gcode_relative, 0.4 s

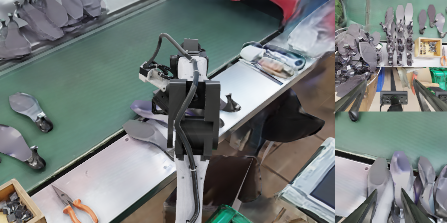R 401 -540 117, 55 10 -83, 24 -97 4, 46. L 273 272 339, 49 -1 -87, 1 -100 2, 92. Camera -192 16 878, 51 -51 -69, -69 -72 1

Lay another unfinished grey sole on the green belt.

T1 G91 G1 X-42.6 Y-41.9 Z-8.1 A1.2 B0.2 C-5.9 S46.2
